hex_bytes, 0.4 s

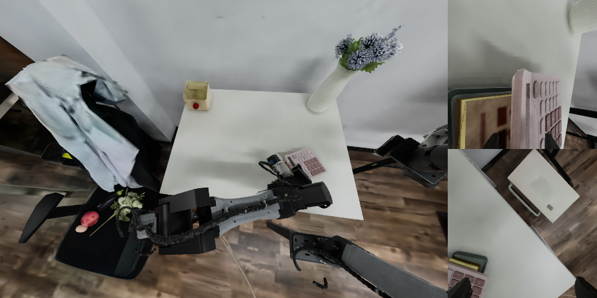R 480 433 126, 25 94 23, 66 1 -75, 88. L 241 548 139, 43 58 69, 61 -76 25, 39. Camera 614, -6 92 39, 100 6 0

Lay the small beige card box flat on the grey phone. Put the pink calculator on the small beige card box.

8008008008008008000CF9327CE4C28047FD80890E
